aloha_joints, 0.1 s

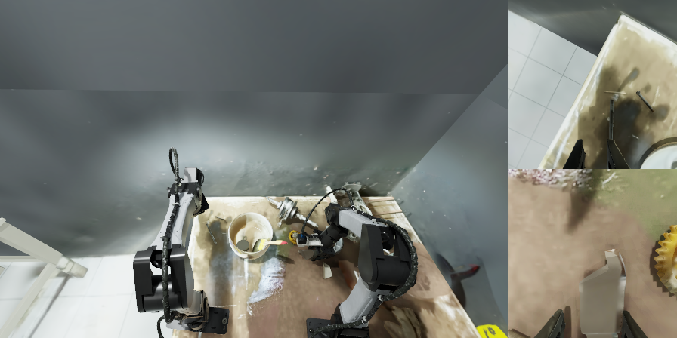R joints -1 106 60 -58 -21 -99, 253 -174 24, -21 36 -91, 98 13 -17, 47. L joints 10 86 71 -56 -9 -24, 320 314 153, 28 21 -94, 59 -81 -1, 21. Camera -79 66 854, 68 4 -73, 9 -100 3
[0.179, 1.504, 1.231, -0.980, -0.156, -0.423, 0.22, -0.013, 1.844, 1.047, -1.008, -0.362, -1.723, 0.50]

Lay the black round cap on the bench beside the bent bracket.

[0.179, 1.504, 1.231, -0.980, -0.156, -0.423, 0.23, -0.009, 1.809, 1.128, -1.163, -0.359, -1.727, 0.51]
